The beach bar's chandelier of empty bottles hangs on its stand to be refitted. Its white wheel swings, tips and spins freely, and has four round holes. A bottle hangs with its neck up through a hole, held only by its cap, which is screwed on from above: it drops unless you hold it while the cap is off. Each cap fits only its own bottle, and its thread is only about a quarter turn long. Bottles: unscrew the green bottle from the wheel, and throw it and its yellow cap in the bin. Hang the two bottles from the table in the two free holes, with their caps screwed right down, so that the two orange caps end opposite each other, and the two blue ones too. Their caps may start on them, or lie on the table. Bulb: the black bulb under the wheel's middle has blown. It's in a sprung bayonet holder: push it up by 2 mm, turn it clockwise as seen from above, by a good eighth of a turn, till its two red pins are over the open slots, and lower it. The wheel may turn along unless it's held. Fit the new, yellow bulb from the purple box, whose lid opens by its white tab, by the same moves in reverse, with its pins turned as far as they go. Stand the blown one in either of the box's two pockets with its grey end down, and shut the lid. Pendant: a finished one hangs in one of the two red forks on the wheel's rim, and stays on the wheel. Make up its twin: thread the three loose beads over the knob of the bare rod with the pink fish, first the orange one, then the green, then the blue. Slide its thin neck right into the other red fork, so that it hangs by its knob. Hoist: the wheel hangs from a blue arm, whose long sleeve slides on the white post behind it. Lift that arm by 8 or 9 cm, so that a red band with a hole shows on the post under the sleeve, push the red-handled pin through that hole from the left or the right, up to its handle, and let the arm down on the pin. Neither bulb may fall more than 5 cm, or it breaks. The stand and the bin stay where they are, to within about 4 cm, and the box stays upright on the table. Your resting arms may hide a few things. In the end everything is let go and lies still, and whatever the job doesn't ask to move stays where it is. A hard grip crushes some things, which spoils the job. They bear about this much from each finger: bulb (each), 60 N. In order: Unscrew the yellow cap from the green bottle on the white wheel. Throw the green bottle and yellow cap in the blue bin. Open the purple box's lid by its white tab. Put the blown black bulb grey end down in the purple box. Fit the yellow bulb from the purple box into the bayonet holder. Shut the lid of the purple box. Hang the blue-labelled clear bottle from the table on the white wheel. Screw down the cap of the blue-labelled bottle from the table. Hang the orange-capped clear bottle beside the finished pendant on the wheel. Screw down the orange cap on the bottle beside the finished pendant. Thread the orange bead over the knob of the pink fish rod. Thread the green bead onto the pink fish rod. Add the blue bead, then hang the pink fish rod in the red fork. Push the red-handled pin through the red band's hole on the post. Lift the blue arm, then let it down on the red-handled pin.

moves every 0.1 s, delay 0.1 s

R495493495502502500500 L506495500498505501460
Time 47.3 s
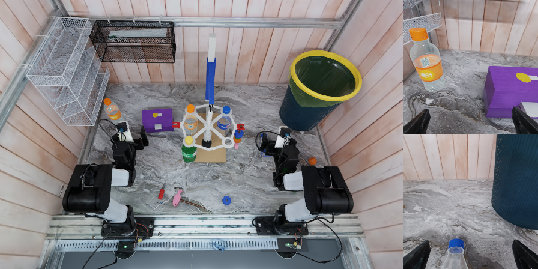C560 R583713376503523597600498497091 L424708378488519597599495513091

R489487491504505499500 L512490500497509501460
R482477483508509498500 L521480499495516502478
R482470478511513499500 L527471499495521504500
R487472472510516499500 L529471496493523506500
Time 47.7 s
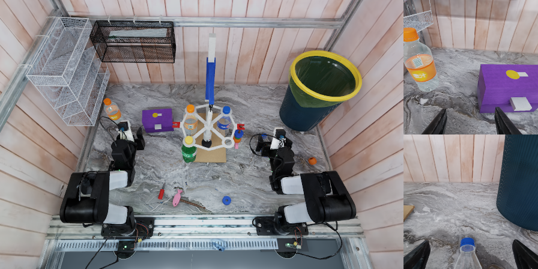C560 R575710373502519598600496498091 L427705377497522597600495505051

R492475468509518500500 L531478492490524507500
R502484475506517500500 L524492491489520506500
R503490473504517499500 L524493488488520506500
R501494469503516498500 L525490486488520507500
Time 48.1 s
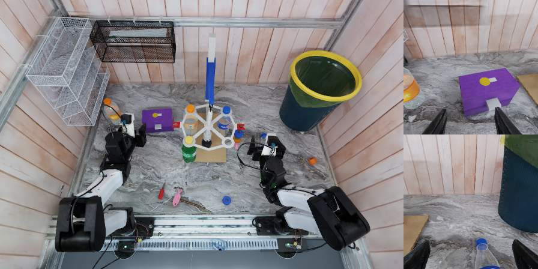C560 R567701364509508599600496491091 L435696376515527595599499484051

R499495471503513498500 L522486488491517506500
R498494470502512497500 L523479486493519506500
R497496469501511495500 L525481482492521507500
R496497473501508495500 L522484483493518506500
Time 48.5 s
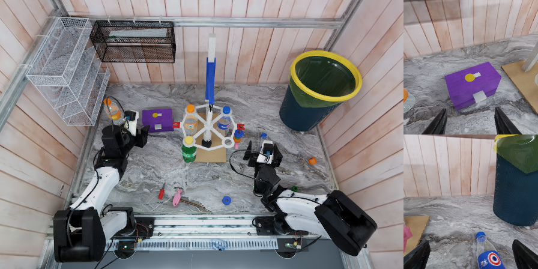C560 R562699356514504599599495486091 L441692373528536589595501469051

R494499474500507493500 L525480481494520507500
R490500475499505492500 L526481478493521507500
R488499479499503493500 L524482481494519506500
R484498482500502494500 L526480479495520506500
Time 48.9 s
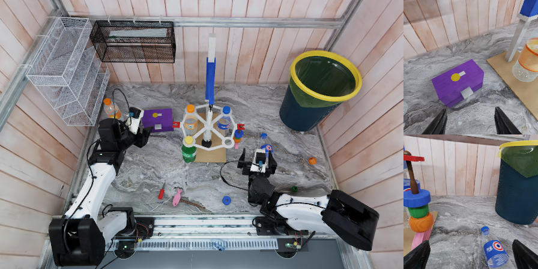C560 R555698347512502599599490489091 L446686369540544580589504454051

R478497485500500494500 L528481476494522506500
R477495488500499496500 L524484479495519505500
R473492490501498499500 L525483478495521505500
R470490490501497501500 L526487477493522506500
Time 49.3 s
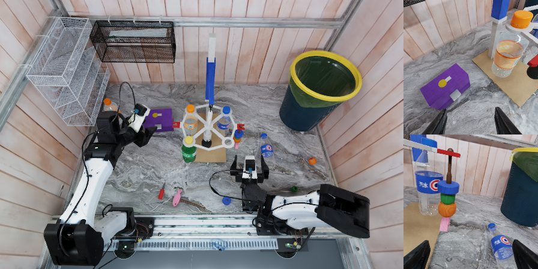C560 R547698342507503600598483494091 L452679364550549571579506439051

R473494491500496500500 L524489479494520505500
R470494492500495501500 L525486478495521504500
R467496493500495502500 L526487476494522504500
R470498494499495501500 L523488480495520503500
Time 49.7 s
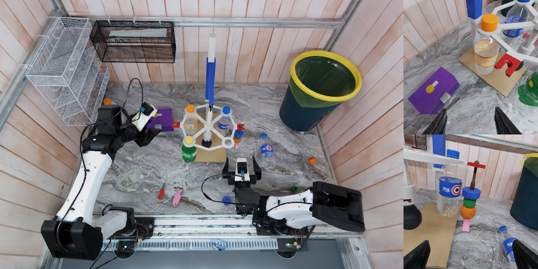C560 R537697339499502600599483501091 L458675360559556559567507426051

R467498494499494503500 L525487479495521503500
R464498494499493505500 L526489476494523503500
R466500494499493503500 L523489478495520502500
R462502494498492504500 L524489477495521502500
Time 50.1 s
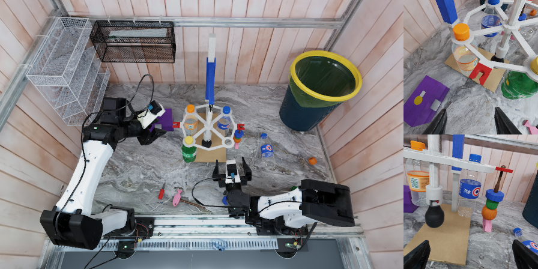C560 R526697337492503600598484509091 L465671356566561545552506415051

R460500494498491506500 L525489475495522502500
R464500495498492506500 L523490479496520501500
R461503495497491506500 L523490478495521500500
R460505494496490507500 L524491476494522500500
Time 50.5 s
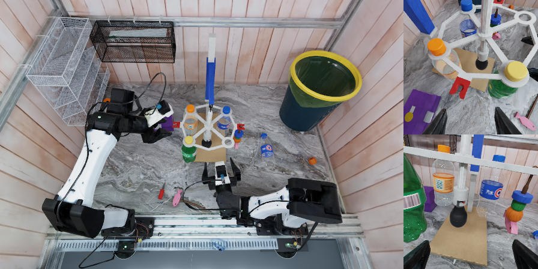C560 R516697336484504599598488517091 L471668353570564531536505407051

R463504495497491506500 L523491479495520499500
R465505495497491506500 L522492478495520499500
R469505495497492505500 L518494478495518499500
R469503495497493506500 L518492479496517498500
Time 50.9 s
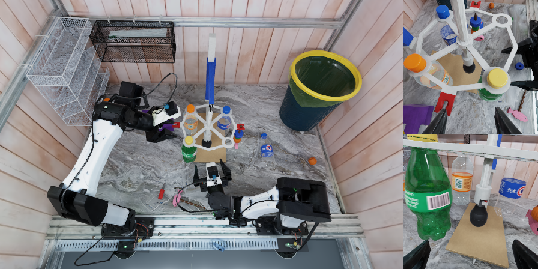C560 R506699335475506597597493525091 L477666350573567517520503402051

R472501496497494506500 L516494480496515498500
R480501497498496505500 L512494482496512498500
R483502497498496504500 L511494485496510497500
R485502497498497503500 L510494486496509497500
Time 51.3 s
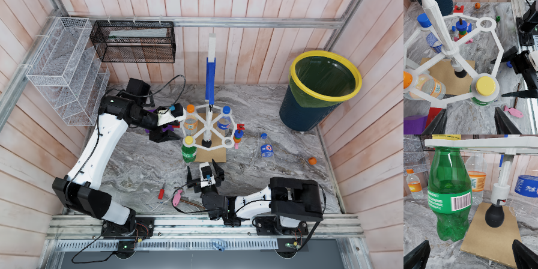C560 R499700334470507595595498530091 L480666347573568508509502400051

R484500497498497504500 L510494486496509497500
R484500497498497504500 L510494486496509497500
R485501497498497503500 L510494486496509497500
R485503497498497502500 L510494486495509497500
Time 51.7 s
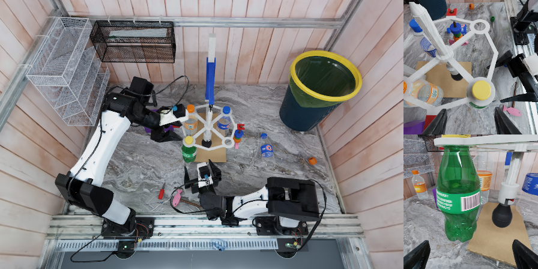C560 R496700334467507594594501533091 L482665346573568503503501400051

R487502498499497501500 L508494487496507497500
R490501498 L506494488496505497500
R493500498 L505495489496504497500
R494499498 L504495489496504497500
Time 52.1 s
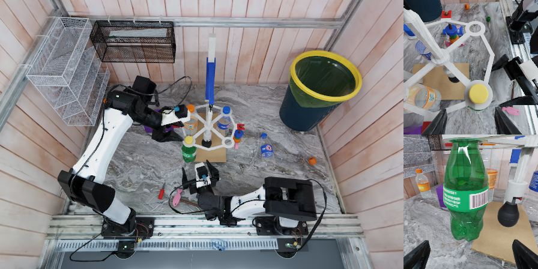C560 R494701333465508593594502535091 L483665346573568500499501400051

R494499499 L504494490496504497500
R495499499 L504495490496504497500
R495499499 L504496492497503497500
R497500499 L503498494498502498500
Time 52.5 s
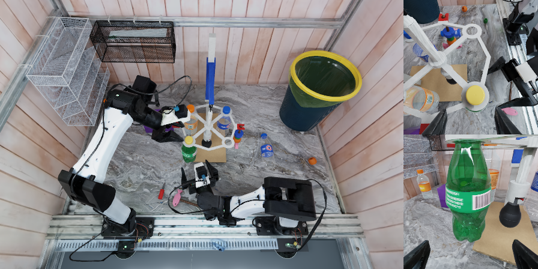C560 R493701333465508593594502535091 L484664344574567497497499400051

L502499497
hold
hold
hold
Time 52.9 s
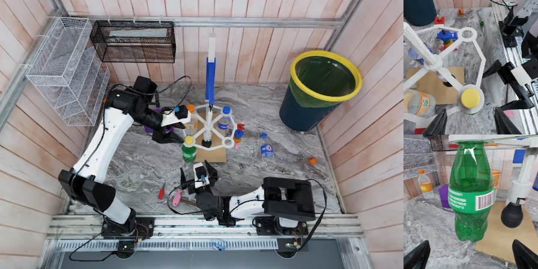C560 R492701333464508593593502536091 L484663343575566495496498400051

hold
R497500509 L504506500500501500500
R493501519 L508512500500502500500
R490501525 L510516500500503500500
R492500527 L510517502
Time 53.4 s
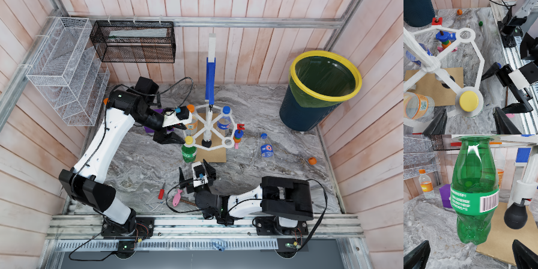C560 R490701335464508593593503536091 L486665342575566493494497400051

R493499522 L508514504501502500500
R494497514 L506510504
R495497511 L505510504
R496496511 L505511503500501500500
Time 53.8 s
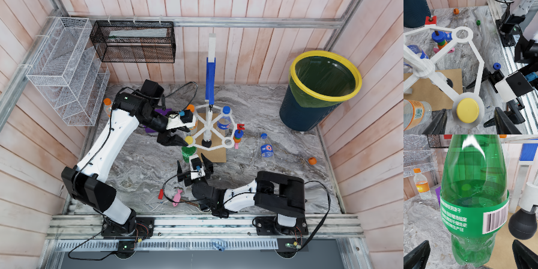C560 R488703341464509593593502536091 L488668342575566492491498400051

R497496512 L505511503
R498496513 L504511503
R498496513 L504511503
R498496513 L504511502499500500500
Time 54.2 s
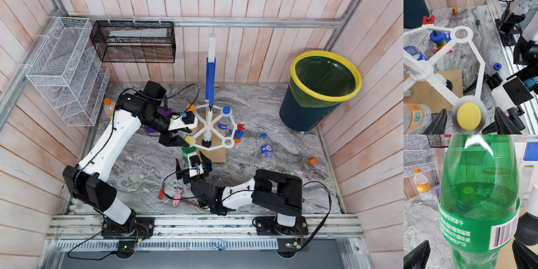C560 R487703344464510593593502536091 L489669342575566491489498401051

R499496511 L504509502
R500496507 L502507502
R500496505 L501506502
R501495504 L501506502
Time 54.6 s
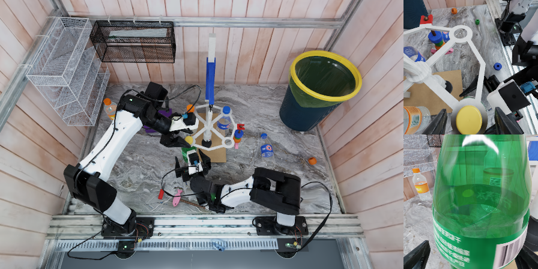C560 R486703346464510593593502536091 L490670342575565490488498401051

R501495505 L501506502
R502495504502501501494 L501506502499500500494
R502495504502501501494 L501505502499500500494
R501496502501501501488 L500503501499500500488
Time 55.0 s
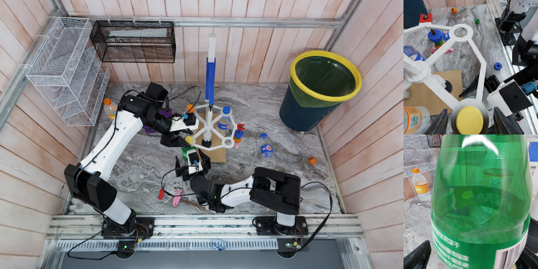C560 R486703346464509593593502536088 L490671342575565490488498401047

R501498501501501501488 L500501501500500500488
R500499501500500501488 L500500500500500500488
R500500501500500500488 L500500500500500500488
R501500501500500500488 L499500500500500500488
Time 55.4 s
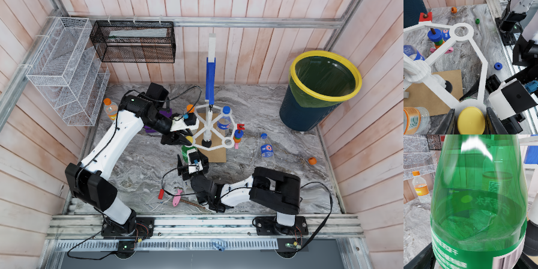C560 R486702347464508593593503536071 L490672343575565490488498401031

R500500500500500500488 L499500500500500500488
R500500499500500500488 L499500500500500500494
R498500498500499500488 L499500500500500500494
R498500498500499500488 L500500500500499500494
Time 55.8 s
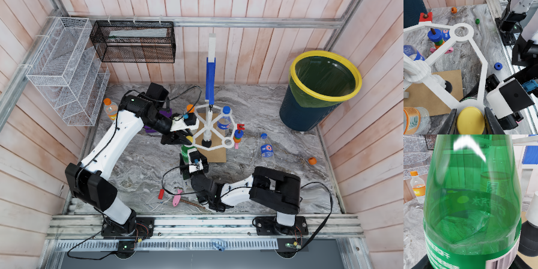C560 R487702347465508593594502535059 L490672343575565490488498401028

R499500498500500500488 L500500500500500500504
R499500499500500500494
R500500500500500500494
R500500500500500500494
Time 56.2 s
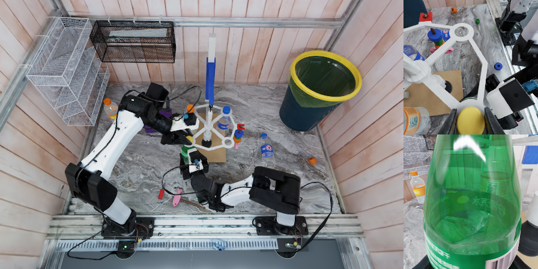C560 R487702347465508593594502535058 L490672343575565490488498401028

R500500500500500500504
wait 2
L500500500500495500500
L500499501500490500500
L499499502501482500500
L499499503501477501500
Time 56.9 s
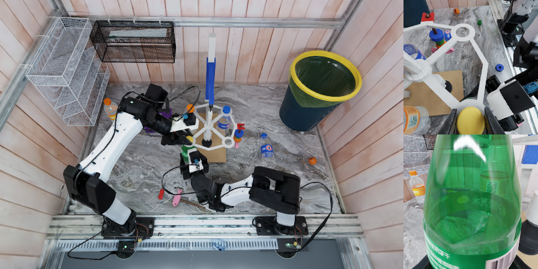C560 R487702347465508593594502535058 L491672343576564493493498400028

L499498504500472502500
L499498505499470503500
L499499505499469502500
L499498506499468502500
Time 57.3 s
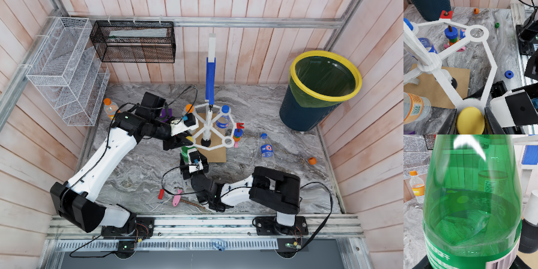C560 R487702347465508593594502535058 L491672343576564512516500401028

L498498506499468501500
L498498507499468501500
L497498507499468500500
L497497507500468499500
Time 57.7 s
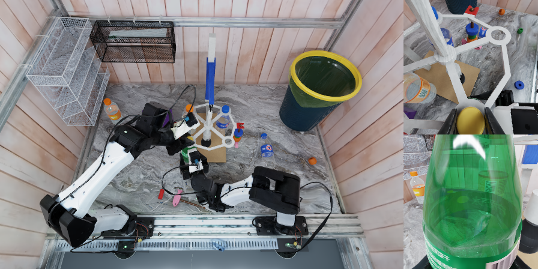C560 R487702347465508593594503535058 L492672344568566533543501410028

L496497507500468499500
L496497506501467499500
L495497507501467499500
L494496506501467498500
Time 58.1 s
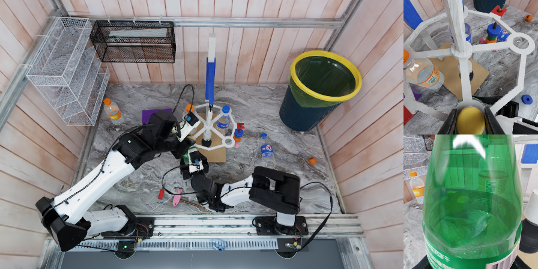C560 R487702347465508594594503534058 L492672344555567550566502425028

L494496506502467498500
L494495506502467498500
L493495506502467498500
L493495506502467498500
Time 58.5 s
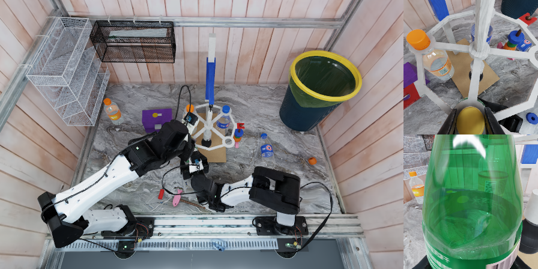C560 R487702347466508594594503534058 L492672345539566565584503447028

L493494506502467499500
L492494505502467499500
L492494504502467499500
R498499499 L491494503503467499500
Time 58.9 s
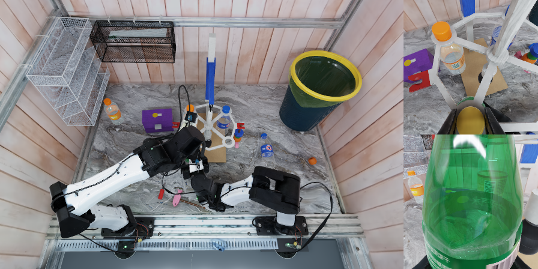C560 R487702348466508594594502534058 L492672346518566573596504473028

R498499499 L491494503504468499500
R498499499 L491495502504468499500
R498499499 L491495502504469499500
R498499499 L491495501505470499500
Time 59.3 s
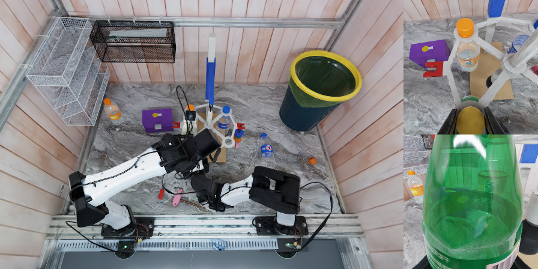C560 R487702348466508594594502534058 L491671347497566575600504501028

R498498499 L492489501505476500500
R498498499 L492483501505482500500
R498498499 L493484501505488500500
L494485502506493500500
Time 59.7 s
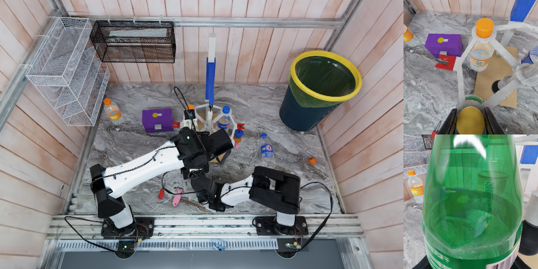C560 R487702348466508594594502534058 L490671347481567572597505522028

L495487503507496501500
R501502500 L497487504507498501500
R502502500 L498487504507498501500
R502502500 L498487504507499502500
